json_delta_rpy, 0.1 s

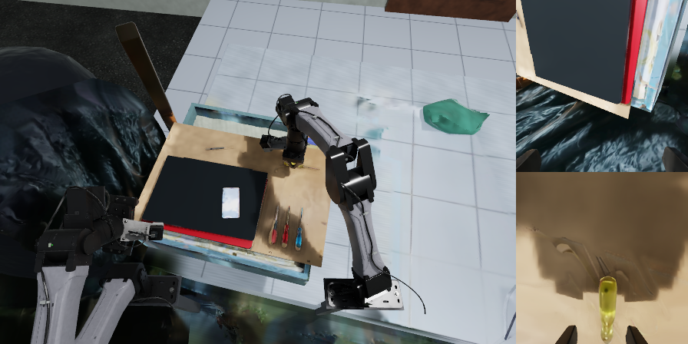R 415 -132 39, -5 -2 -100, 97 -23 -4, 38. L 150 306 181, 49 -7 -87, -86 12 -50, 92. Camera -100 -36 914, 47 2 -88, 2 -100 -2

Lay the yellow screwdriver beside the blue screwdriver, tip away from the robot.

{"right": {"position": {"x": 0.1, "y": 0.2, "z": -2.7}}}
